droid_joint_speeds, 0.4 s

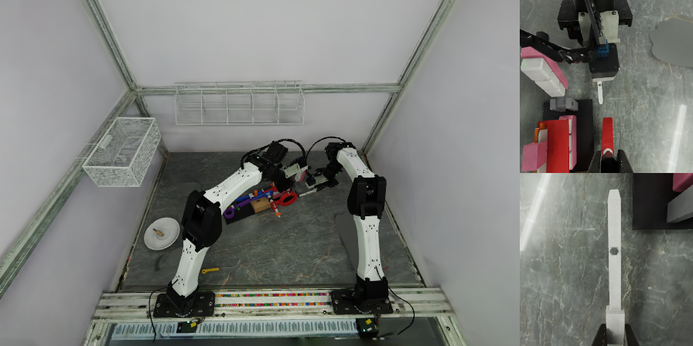R joints 3 144 132 -83 -17 -112, 464 -236 52, -11 30 -95, 92 40 2, 12. L joints -39 123 115 -45 20 26, 393 -85 185, 21 -62 -75, -95 -33 0, 12. Camera -114 58 871, 64 -2 -77, -2 -100 1

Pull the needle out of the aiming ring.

[0.00, 0.00, 0.00, 0.00, 0.00, 0.00, 1.00, 0.03, -0.05, 0.19, -0.16, 0.02, 0.03, 1.00]
